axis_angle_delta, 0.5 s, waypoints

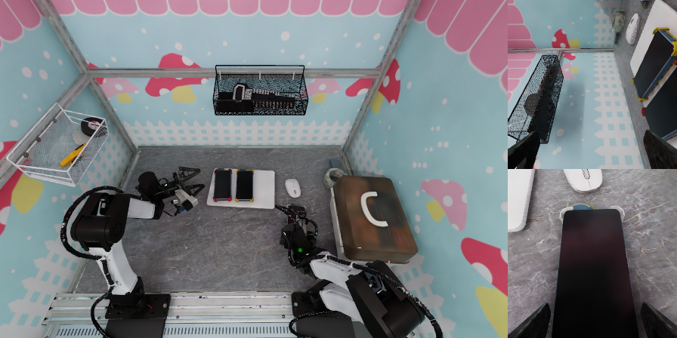R 252 -252 29, 72 -11 -68, -14 -99 0, 87. L 413 135 174, 41 -91 -1, -2 1 -100, 100. Camera -115 -71 896, 63 -1 -78, -1 -100 1

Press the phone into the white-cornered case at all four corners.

right position: 1.2 0.1 2.2; rotation: -0.08 0.99 0.13 5.6; gripper: 4.8
left position: 0.0 0.0 0.0; gripper: 10.0
